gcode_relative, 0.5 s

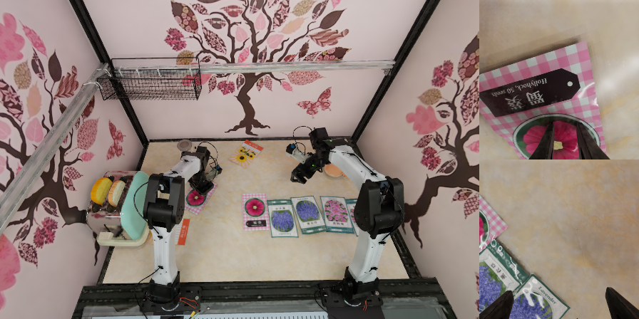R 436 -190 121, 25 32 -92, 76 -65 -2, 93. L 409 231 19, 4 2 -100, -69 -72 -4, 24. Camera -119 67 888, 64 -1 -77, -2 -100 -1

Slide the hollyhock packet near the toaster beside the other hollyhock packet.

T1 G91 G1 X0.0 Y0.0 Z0.0 A0.0 B0.0 C0.0 S93.8
T2 G91 G1 X4.6 Y-12.2 Z10.4 A-0.1 B-1.3 C0.1 S24.2
